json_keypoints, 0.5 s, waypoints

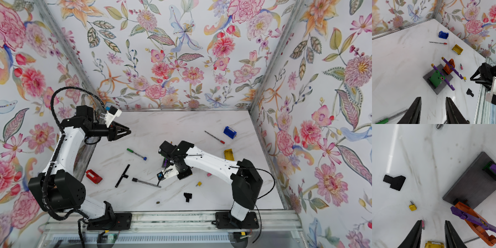R 195 -42 138, 11 1 -99, 91 40 10, 31. L 342 222 292, 34 -81 -48, -76 -54 36, 33. Camera -120 -61 901, 64 0 -77, -1 -100 0
{"right": {"points": [181.6, -42.9, 257.7, 171.9, -52.4, 135.8, 218.1, -31.8, 141.1]}, "left": {"points": [301.0, 318.8, 349.4, 321.6, 207.4, 301.8, 362.2, 235.9, 282.4]}}

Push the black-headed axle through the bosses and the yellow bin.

{"right": {"points": [173.6, 91.0, 189.6, 158.2, 124.2, 72.5, 207.9, 113.3, 74.0]}, "left": {"points": [301.0, 318.9, 349.5, 321.3, 207.3, 301.9, 362.3, 236.1, 282.3]}}
